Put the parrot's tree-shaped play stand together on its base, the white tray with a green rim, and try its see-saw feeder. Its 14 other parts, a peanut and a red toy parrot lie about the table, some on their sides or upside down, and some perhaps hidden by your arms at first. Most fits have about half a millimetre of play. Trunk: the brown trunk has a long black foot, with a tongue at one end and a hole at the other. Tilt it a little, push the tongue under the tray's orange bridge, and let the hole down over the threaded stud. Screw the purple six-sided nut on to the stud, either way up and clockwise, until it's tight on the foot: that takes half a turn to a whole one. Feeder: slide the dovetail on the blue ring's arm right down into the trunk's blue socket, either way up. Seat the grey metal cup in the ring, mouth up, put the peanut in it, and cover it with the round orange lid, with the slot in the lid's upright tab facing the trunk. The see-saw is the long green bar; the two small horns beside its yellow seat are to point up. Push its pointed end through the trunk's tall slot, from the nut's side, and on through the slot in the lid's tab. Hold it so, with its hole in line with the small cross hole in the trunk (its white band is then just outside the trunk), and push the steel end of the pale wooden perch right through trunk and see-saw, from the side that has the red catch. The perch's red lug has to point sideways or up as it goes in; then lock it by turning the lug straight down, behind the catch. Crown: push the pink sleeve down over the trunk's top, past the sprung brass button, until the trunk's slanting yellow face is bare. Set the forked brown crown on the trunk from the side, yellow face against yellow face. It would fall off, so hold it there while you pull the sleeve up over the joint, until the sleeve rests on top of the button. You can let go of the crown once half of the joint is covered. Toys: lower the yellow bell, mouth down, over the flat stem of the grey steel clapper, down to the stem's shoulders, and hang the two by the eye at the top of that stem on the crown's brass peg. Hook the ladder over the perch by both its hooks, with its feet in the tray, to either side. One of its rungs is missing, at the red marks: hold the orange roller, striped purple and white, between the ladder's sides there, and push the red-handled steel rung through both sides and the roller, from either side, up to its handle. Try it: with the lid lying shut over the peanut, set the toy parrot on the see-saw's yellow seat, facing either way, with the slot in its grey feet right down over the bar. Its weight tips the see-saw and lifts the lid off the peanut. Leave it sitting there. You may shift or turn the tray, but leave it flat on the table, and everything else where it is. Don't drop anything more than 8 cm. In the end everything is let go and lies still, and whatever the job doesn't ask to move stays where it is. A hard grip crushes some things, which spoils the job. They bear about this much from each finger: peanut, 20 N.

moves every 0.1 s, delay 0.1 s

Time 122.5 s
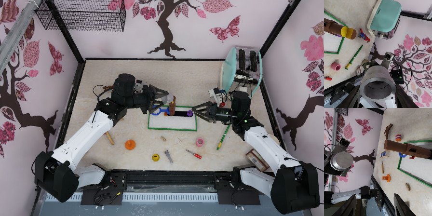C560 R533678350409528529534592520056 L502660357585542533529412537051

R521511498520501479500 L481534501470489525490
R521508499520499478500 L481537500471489526490
R522506500520499478500 L481537499472489526490
R522504500519497478500 L482540498473490526490
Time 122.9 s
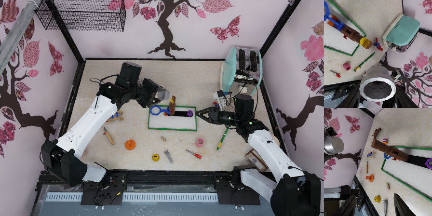C560 R540682349416540537552579534056 L499663362570564531541428557051

R521504499518496477500 L481542497473490526490
R521502500518494477500 L480545498474491525490
R521502500517493476500 L480547497475492525490
R521502500517492476500 L480550497476492525490
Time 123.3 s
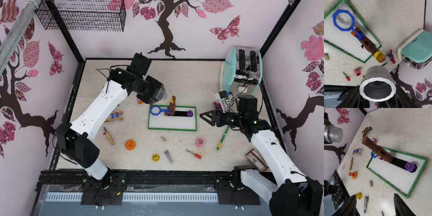C560 R546684349424551541566559547056 L497671366551582524549449570051

R521501499516491476500 L482551498477493525490
R520500501516490476500 L481553497477494525490
R520498503516489477500 L480555496477494526490
R519498503515488478500 L482555497479495524490
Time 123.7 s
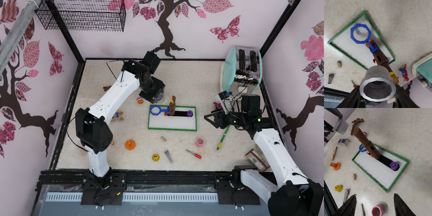C560 R552685350434561544572535560056 L495683371533594512555471579051

R518499503512488479500 L485553498481495522490
R514501501508490483500 L487542495484496518490
R513501500506491484500 L486537492485496516490
R512502498504491486500 L485533490486496515490
